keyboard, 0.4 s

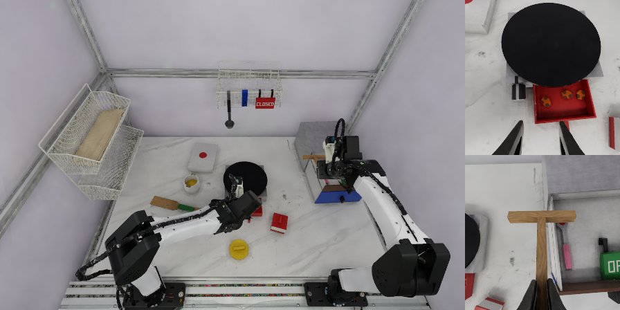R 348 669 501, 1 80 60, 100 -1 0, 12. L 31 770 413, 11 72 69, 99 -6 -10, 33. Camera 890, 1 76 65, 100 -1 0

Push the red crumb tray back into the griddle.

R> d42 f8 w16 i1 x12 L> d28 f15 s35 i1 q1 x1
